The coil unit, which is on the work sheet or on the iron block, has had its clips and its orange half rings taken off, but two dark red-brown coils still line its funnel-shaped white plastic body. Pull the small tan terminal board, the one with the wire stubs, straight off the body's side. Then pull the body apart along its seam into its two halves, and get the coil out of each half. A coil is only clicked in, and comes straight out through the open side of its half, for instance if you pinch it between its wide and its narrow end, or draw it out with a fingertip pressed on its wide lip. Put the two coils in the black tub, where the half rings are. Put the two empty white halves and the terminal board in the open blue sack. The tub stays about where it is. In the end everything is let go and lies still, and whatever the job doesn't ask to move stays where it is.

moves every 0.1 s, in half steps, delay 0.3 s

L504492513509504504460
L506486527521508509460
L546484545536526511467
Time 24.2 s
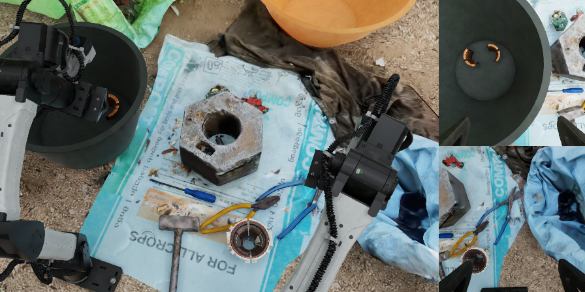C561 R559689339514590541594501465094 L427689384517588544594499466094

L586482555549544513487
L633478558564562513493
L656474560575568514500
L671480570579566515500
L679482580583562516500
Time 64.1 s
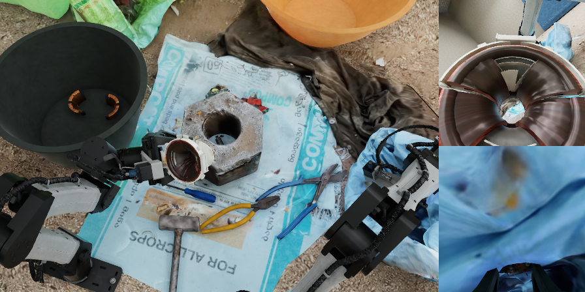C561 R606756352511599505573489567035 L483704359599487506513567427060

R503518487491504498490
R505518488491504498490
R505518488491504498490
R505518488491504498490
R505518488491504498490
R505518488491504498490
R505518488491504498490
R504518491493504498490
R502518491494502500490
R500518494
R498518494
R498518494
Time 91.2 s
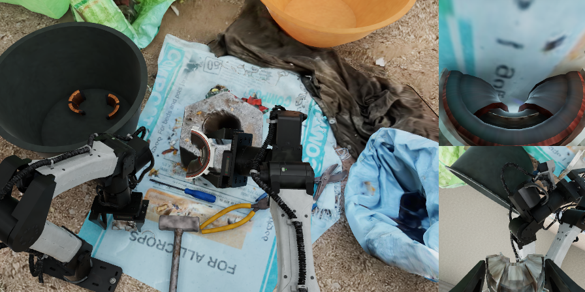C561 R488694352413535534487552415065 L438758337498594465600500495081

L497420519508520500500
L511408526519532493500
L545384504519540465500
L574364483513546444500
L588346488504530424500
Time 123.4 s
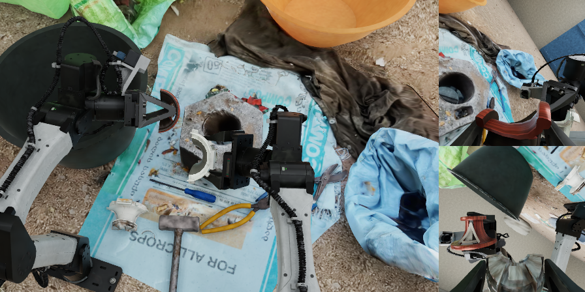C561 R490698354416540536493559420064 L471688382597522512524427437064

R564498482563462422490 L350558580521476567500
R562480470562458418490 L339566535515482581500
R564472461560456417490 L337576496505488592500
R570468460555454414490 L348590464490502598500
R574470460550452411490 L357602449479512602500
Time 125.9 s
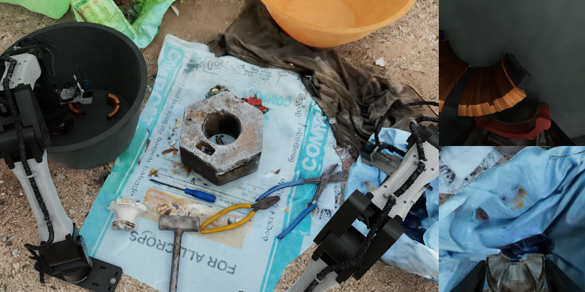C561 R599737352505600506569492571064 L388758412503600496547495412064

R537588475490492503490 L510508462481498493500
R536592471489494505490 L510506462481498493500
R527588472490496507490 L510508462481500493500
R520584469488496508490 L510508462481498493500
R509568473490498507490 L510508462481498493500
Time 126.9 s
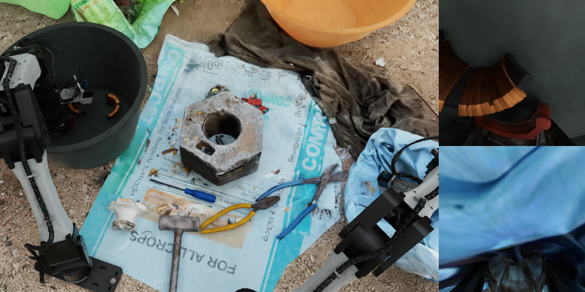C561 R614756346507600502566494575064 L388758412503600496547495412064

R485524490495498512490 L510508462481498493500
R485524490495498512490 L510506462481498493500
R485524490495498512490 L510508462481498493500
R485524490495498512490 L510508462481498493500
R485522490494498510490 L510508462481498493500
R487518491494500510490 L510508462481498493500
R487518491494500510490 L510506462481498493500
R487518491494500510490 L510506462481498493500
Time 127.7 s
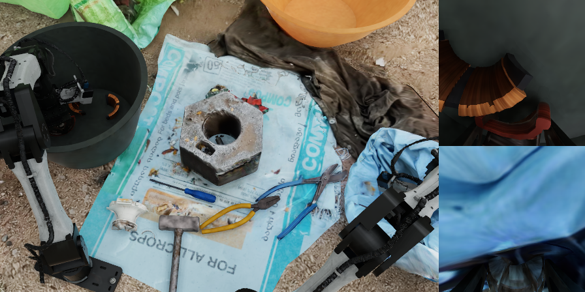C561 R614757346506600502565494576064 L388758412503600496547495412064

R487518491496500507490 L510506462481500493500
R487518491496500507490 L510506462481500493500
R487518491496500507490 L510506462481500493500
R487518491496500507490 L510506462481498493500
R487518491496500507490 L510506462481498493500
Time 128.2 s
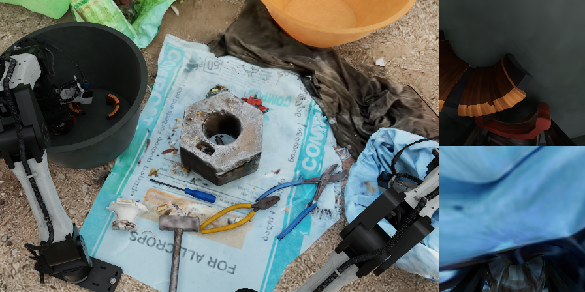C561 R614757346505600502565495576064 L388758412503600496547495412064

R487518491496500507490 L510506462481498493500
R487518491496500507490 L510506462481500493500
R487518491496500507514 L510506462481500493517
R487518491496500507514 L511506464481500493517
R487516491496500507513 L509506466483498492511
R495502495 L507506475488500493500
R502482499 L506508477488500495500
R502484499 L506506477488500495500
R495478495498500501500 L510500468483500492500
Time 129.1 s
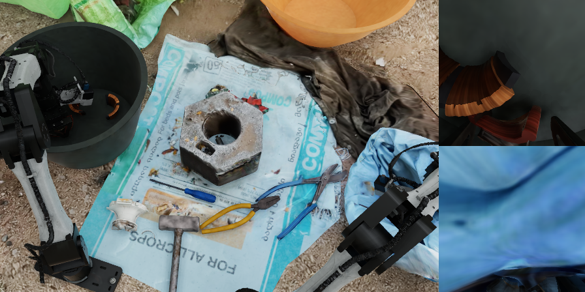C561 R612762345500600500566500576076 L389758410503600493547492412080

R487470489495500504500 L511492459479500491500
R484444486495500504500 L515466465482494488500
R484416488497502503500 L517440479488488489500
R480386510504504499500 L514406504510470491500
R479362537512506490500 L512382520528452496500
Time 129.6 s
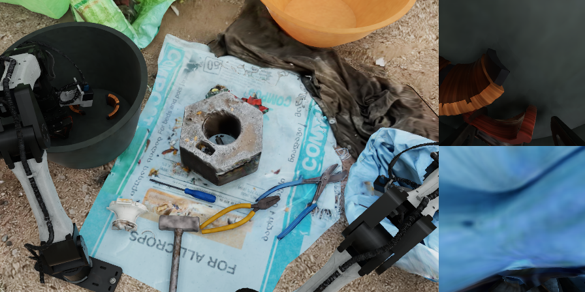C561 R611761344499600499566502576076 L389757408504599489547489412080

R443352556515504487500 L524356489538434495500
R407344570518502484500 L535330463544422494500
R374334577522498481500 L548326441549412488500
R351336575522496483500 L554340441549408484500
R345350554523500485500 L545370448544400486500
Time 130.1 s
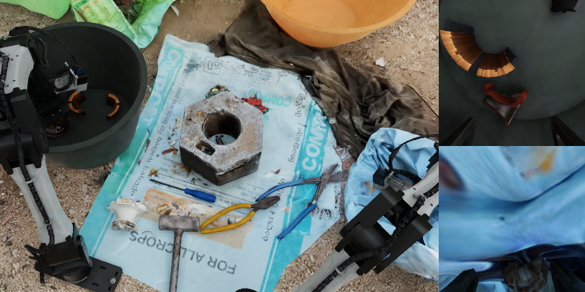C561 R606751346494600497566506575076 L391742409507600500564496423080

R350362536523506487500 L535392455540394487500
R345372519524508491500 L543402477533400484500
R341376512527508492500 L546404493529404484500
R337384496528508496500 L542412503527428484500
R335390484529510498500 L534414503528448488500
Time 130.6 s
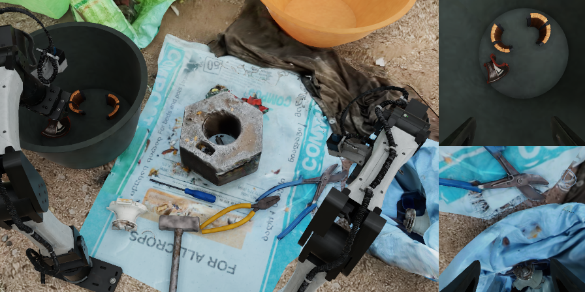C561 R576729359499600506560496580076 L399713396502595530595507470080

R335402468530514502500 L515432496524466495500
R334410457531516506500 L504446493518478499500
R338422454535522513500 L496458493513486503500
R340428462538526518500 L493466496512490505500
R341450458532536526500 L497472503511496503500
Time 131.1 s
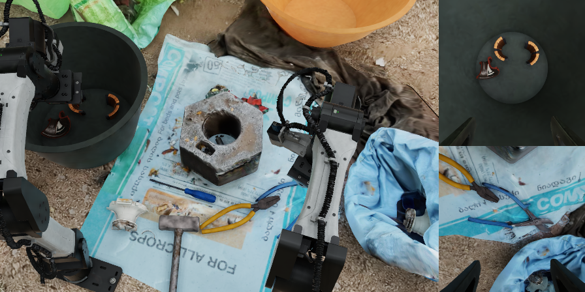C561 R542714357498599515557489581076 L408703397499591540600500503080

R341464458526544532500 L498478509511498501500
R349496472514560529500 L500478508511498503500
R355518493507572525500 L498476509511498503500
R352530521502582520500 L498476509511498503500
R347536541499590519500 L498478509511498503500
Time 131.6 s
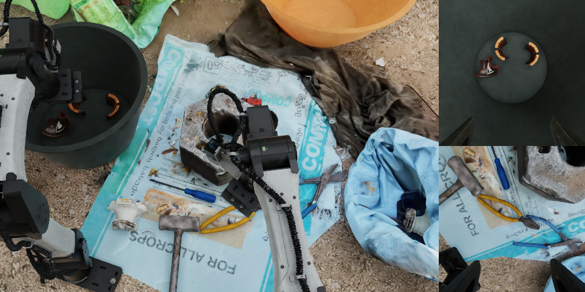C561 R508711343490598518564493577076 L408702397499591541600499506080

R343546555499594513500 L498476509511498503500
R340546560502596508500 L498476509511498503500
R342542553506598500500 L498476509511498503500
R347544541507596494500 L498476509511498503500
R350546528510586493500 L498476509511498503500
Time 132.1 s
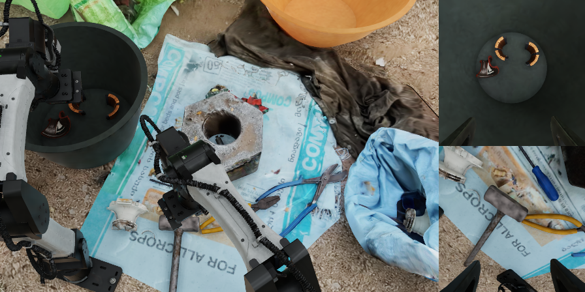C561 R480728338494600500588505547076 L408702397499591541600499506080

R348546522514574492500 L498478509511498503500
R376526518518552497500 L500478508511500503500
R403508517521534500500 L498478507509500504500
R447482519520522505500 L497480505509500502500
R469466523521516507500 L497482505509500502500
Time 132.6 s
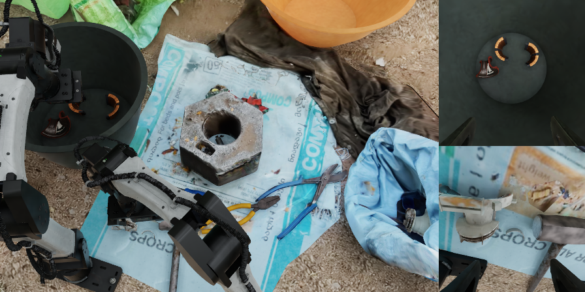C561 R451746338504600491600496505076 L408702397499591541600498507080

R478460525519510509500 L497484505507500502500
R475458524518506514500 L497484505507500502500
R475458524518504514500 L497484505507500502500
R475458524518504514500 L497484503507500502500
R475458524518504514500 L497486503507500502500
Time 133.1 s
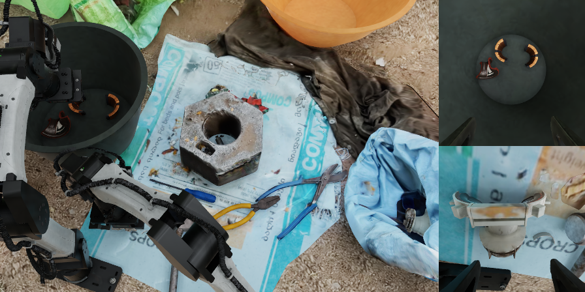C561 R444751337505599491600494495076 L408702397499591542600498507080

R475458524518504514500 L499486502507500502500
R477460523518504514500 L499486502507500502500
R480462524516502512500 L499488502507500502500
R487466520513502509500 L499488502505500503500
R490472515512500507500 L499490502
R493478512510500506500 L499490502
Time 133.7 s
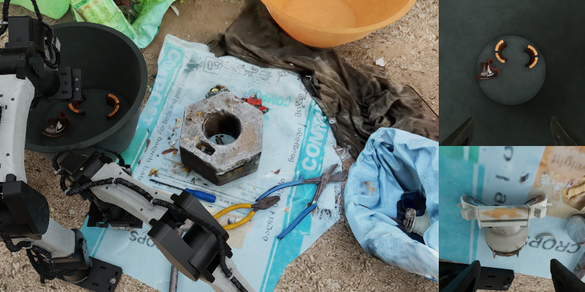C561 R443749338503600493600496493076 L408701397499590543600498507080

R494478510509500504500 L499490502
R495478512509500504500 L499490502
R495478512509500504500 L499492502
R497480511509500504500 L499492502
R496480509509500504500 L499492502
R496480509509500504500 L499492502
R496480509509500504500 L499492502
R496480509509500504500 L499492502
R496480509509500504500 L499492502
R496482509507498504500 L496492501
R495486505505498505500 L498494501
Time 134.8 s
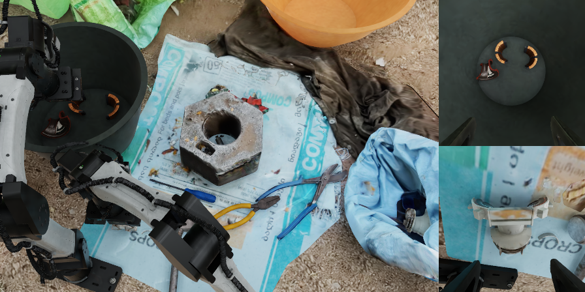C561 R442748339502600495600498492076 L408701398499590543600498506080

R497494503 L498496501
L498496501
L498496501
L498496501
L498496501
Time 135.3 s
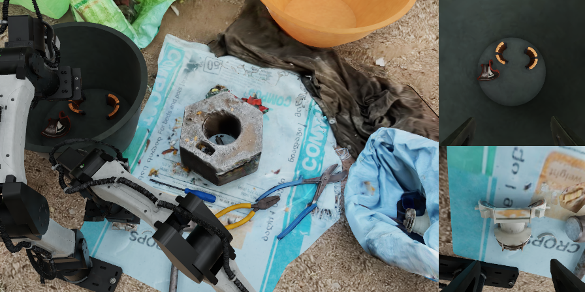C561 R441745340500600498600500492076 L408700398498590544600499506080

L498496501
L498496501
hold
L498496501
R503502497
R503502497
R503504497
R502504499
R502504499
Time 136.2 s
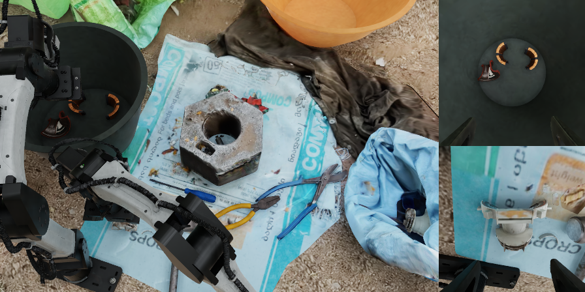C561 R441745340499600499600501492076 L408700398498590544600499507080

R491508498499500502512
R481514499498500509512
R482538503496500507506
R484560502493502506500
R489572499490502503500
R495582495490502501500
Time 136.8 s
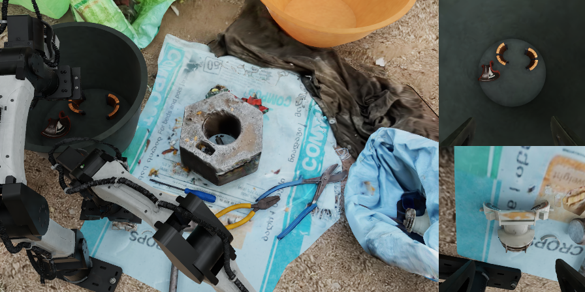C561 R440746341497600500600503492088 L408700398498589545600499507080

R498584492489502497500
R503584487486500496500
R503574487486500496500
R504564486486502494500
R503554487486502496500
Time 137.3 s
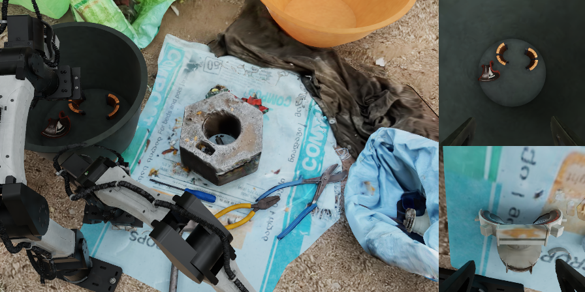C561 R440753341496600501600504492088 L408700398498589545600499507080

R503548487486500496500
R505538488490500494500
R507528490492500492500
R507530490492500492500
R507530490492500492500
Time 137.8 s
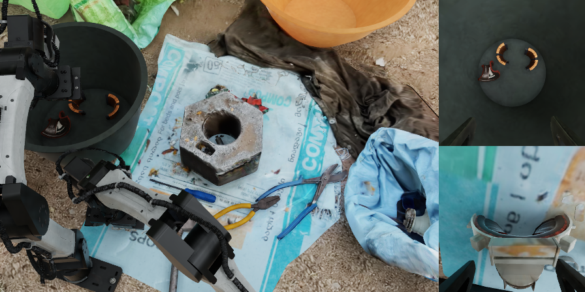C561 R440756341496600501600504492088 L408700398498589545600499507080

R508530492492500492500
R508530492492500492500
R508530492492502492500
R508528492492502492500
R508530492492502492500
R508530492492500492500
R508530492492500492500
R508530492492500492500
R508528492492502492500
R508528492492502492500
R509528493492502492500
R508528492492500492500
R508530492492500492500
R508528492492500492500
R508528492492500492500
R509528493492502494500
R509528493492502494500
R509528493492500494500
R508528492492500494500
R508528492492500494500
R508528492492500494500
R508528492492500494500
R507528490492500494500
R506526490492500494500
R504520493493500496500
R504512493495500497500
R502508493
R502508493
R503508495
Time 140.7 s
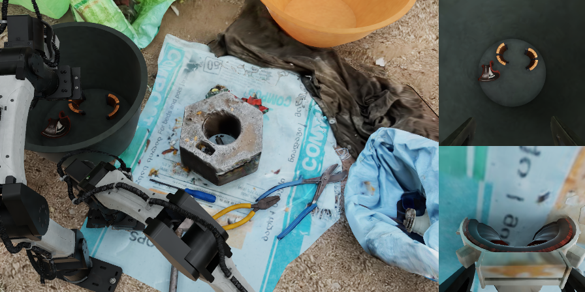C561 R440759341498600499600501492088 L408700398498589545600499507080

R503508495
R503508495
R503508495
R502508493
R502508493
R502506493
R503504495
R503504495
R503504495
R502504493
R502504493
R503504495
R503504495
R503504495
R503504495
R503504495
R503504495498500499460
R503504495496500499460
R503504495498500499460
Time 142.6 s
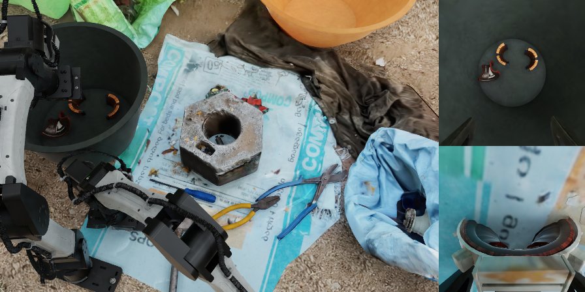C561 R441759341499600499600501492088 L408700398498589545600499507080

R503504495498500499460
R503504495498500499460
R503504497498500499460
R503504497
R503504495
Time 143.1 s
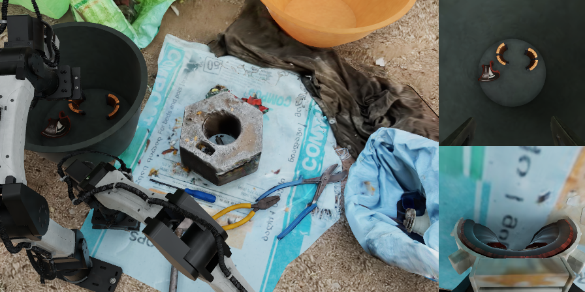C561 R441760341499600499600501492062 L408700398498589545600499507080

R503504495
R501504496
R503504495
R503504495
R503504497
R503504497
R503504495
R501504496
R503504495
R503502495
R503504495
R508498492495500495490 L500500500500500500514
R515492487492500492490 L499500498500500500514
R517468487493498491490 L499500498500500500508
R517446485494496493490
R499416513508488506490
R485392542524478520490
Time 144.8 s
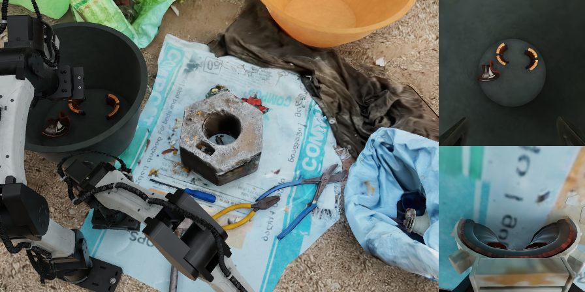C561 R441760340500600498600500492062 L408700398498589545600499507093

R489364543532466539490
R501334539536456554490
R513310546549450569490
R515306552560444579490
R507322560570442584490
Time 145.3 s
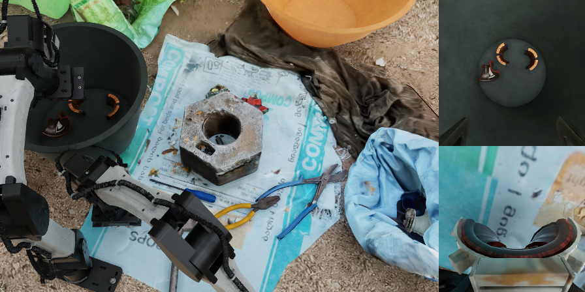C561 R442751341497600500600503503062 L408700398498589545600499507093

R494334566578442586490
R483346571585442586490 L517502487496506493500
R475348574590442589490 L534502474494514487500
R477344573597442587490 L564496453492524477500
R484336567605442585490 L589492433489534468500
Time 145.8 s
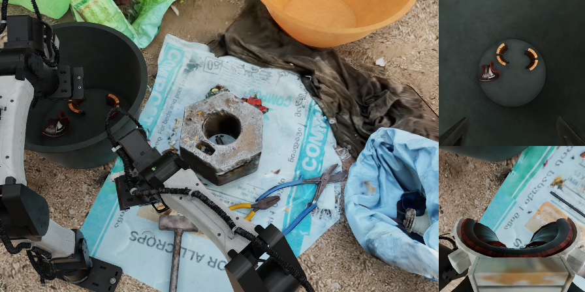C561 R452725348456587520587536534062 L408699398498589545600499506093

R500330550614444578490 L615488415486544458500
R514326535620444572490 L629484405484550451500
R536328509627448560490 L635486397480552445500
R551332490633452552490 L637488395475554443500
R567342458635464537490 L634486394472554439500
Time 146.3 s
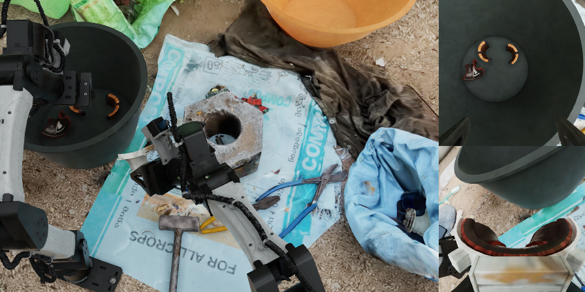C561 R457716360421552532557546568062 L418695391514588546599488492093

R576350439638472525490 L632482394472554437500
R578358416636488511490 L630474393469554436500
R577366404634500504490 L627466391469554436500
R568384404618514498490 L621460391470554438500
R560400412601526496490 L612458389469554440500
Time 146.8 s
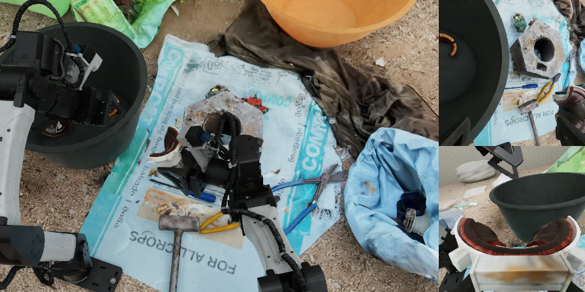C561 R471703359408514537539512591062 L440689376551580531584459465093

R540420437576520497490 L602456384470556444500
R523438456556514499490 L595456382471556448500
R514450482540510501490 L588458392476552453500
R509458489530508502490 L584458406482548459500
R506458490525504501490 L570480430486532473500
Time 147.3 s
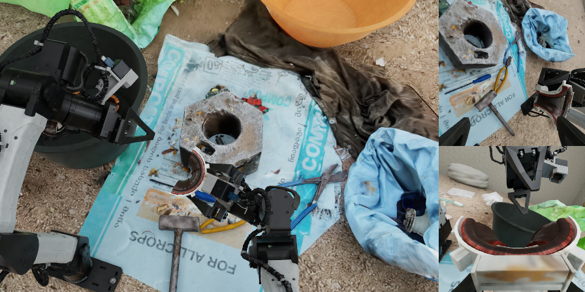C561 R483692343412493546546467582062 L461682359579562502553434446093

R501458489519500501490 L559502450490520486500
R501460489519500501490 L538514464486512494500
R502460491519500501490 L526512474487508497500
R502460491519500501490 L515510487487502499500
R502460491519500501490 L510510491487502499500
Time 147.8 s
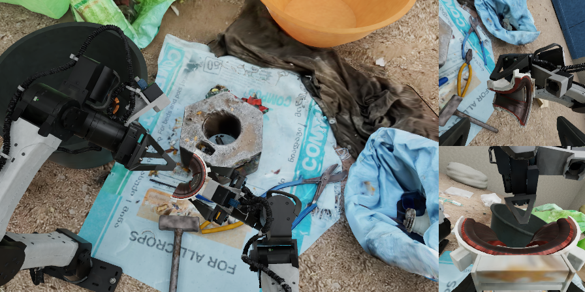C561 R484692342412492547546464581062 L475679343584549478527427437093

R502460491519500501490 L507506494487502499500
R502460491519502501490 L504502493485504498500
R502460491519502501490 L504504493483504499500
R502462491519502501490 L504504493483504499500
R502464491517500501490 L506504492485504498500
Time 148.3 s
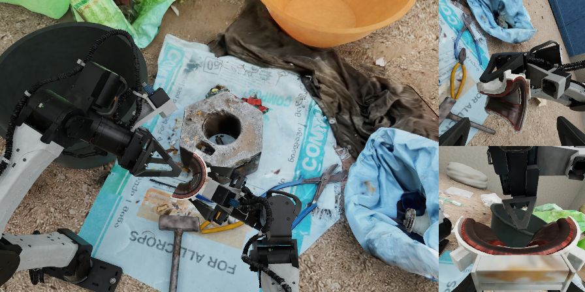C561 R484692342412492547546464581062 L477679341584548476525426438093

R502464493517500501490 L506504490485504498500
R502466493517500501490 L506504492483504499500
R502468493515500500490 L504504493483504499500
R503470495513502501490 L504504493485504498500
R503472495513502501490 L506504492485504498500
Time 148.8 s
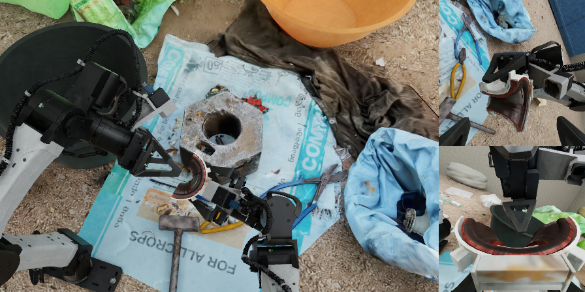C561 R484691341412491546546462580062 L477679341584548476525426438093

R503472495513502501490 L506504490485504498500
R502472493513500501490 L506504492483504499500
R500472494513500501490 L504504493483504499500
R500472494513500501490 L504504493485504498500
R502472493513500501490 L506504492485504498500
R500472494513500501490 L506504490485504498500
R500472494513500501490 L506504490483504499500
R501472496513500501490 L504504493485504498500
R502472493513500501490 L509502495485502498500
R500472494513500501490 L512502499486502496500
R503472495513500501490 L520508498486504496500
R503472495513502501490 L528514496486506494500
R503472495513502501490 L527522486482508497500
R501472496513500501490 L524526483483508499500
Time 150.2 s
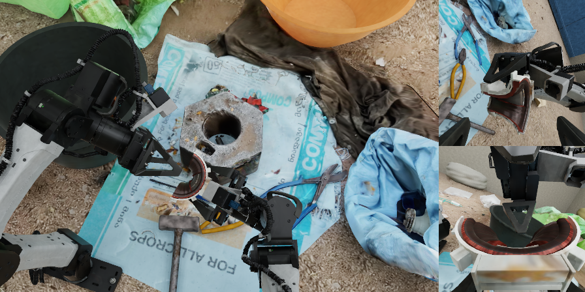C561 R484690341412490546546461580062 L477679341585548477525426438093

R500472494513500501490 L517516485485506498500
R500472494513500501490 L509510489487506497500
R500472494513500501490 L506504490489504497500
R500472494513500501490 L504504491489504497500
R500472494513500501490 L504504491489504497500
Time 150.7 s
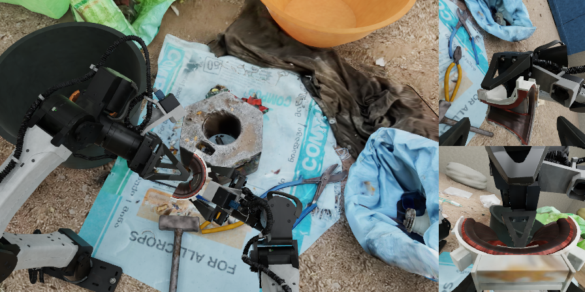C561 R484690341412490547546461580062 L481683340584547473523424439093

R500472494513500501490 L504504491487504497500
R500472494513500501490 L504502491487504497500
R500472494511500501490 L504502491487504497500
R501476496511500501490 L503504489487504497500
R501484496506500500490 L503504489487504497500
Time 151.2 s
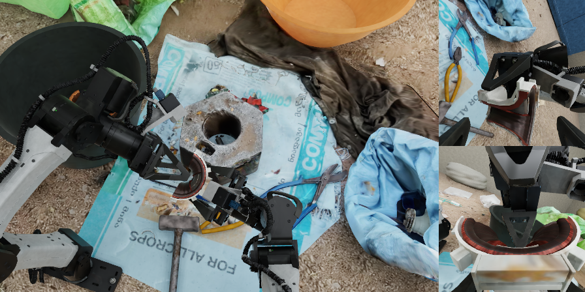C561 R484690341412490547546461580061 L481683340584547473523424439093

R499492498 L504502491487504497500
R499496498 L504502491487504497500
R500496500 L504502491487504497500
L504502491487504497500
L506502490487504497500
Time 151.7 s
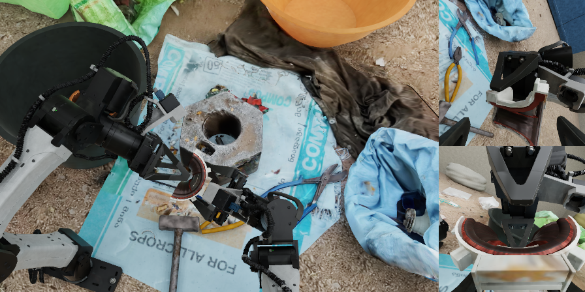C561 R484687340412488546546457578061 L481683340584547473523424439093

L504504491489504499500
L504504493491502498500
L504502493491502498500
L502502493491502498500
L502498493493504498500
L502498493495504497500
L502500493496504499500
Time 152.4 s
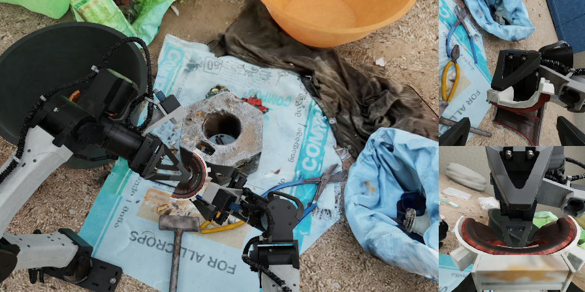C561 R484687340412488546546457577061 L481683340584546472523422442093

L503500495
L503500495
L503500495
L503500495
L503500495
L505500496496502499500
L506498500
L513500503498498499500
L520500505
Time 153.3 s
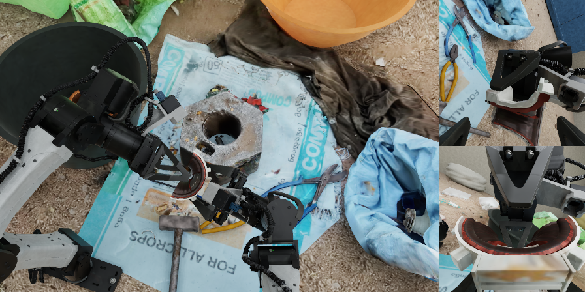C561 R484687340412488546546457577061 L481683339584545471522422442093

L525504499
L526510497
L522512496499496502500
L514510498501496502500
L507506504505494503500
